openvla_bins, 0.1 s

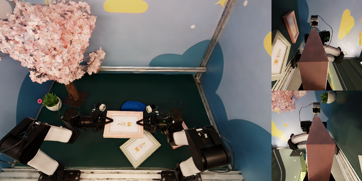R 17 171 758, -100 -1 1, 0 66 75, 19. L -130 162 759, 100 0 1, 0 -66 -75, 20. Camera 868, 0 -64 -77

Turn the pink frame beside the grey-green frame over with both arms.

128 128 128 137 128 128 0 128 128 128 135 128 128 0
